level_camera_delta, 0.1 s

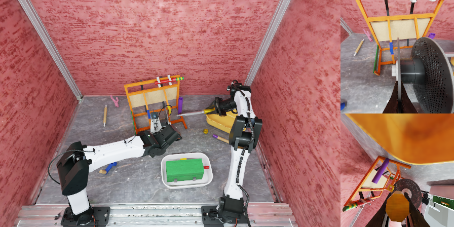R 216 747 628, -73 67 17, 16 41 -90, 25. L -69 702 472, -14 53 84, 99 0 17, 3. Camera 883, 0 77 63, 100 0 0

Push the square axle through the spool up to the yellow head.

R499502499499500500486 L501499499500500500497
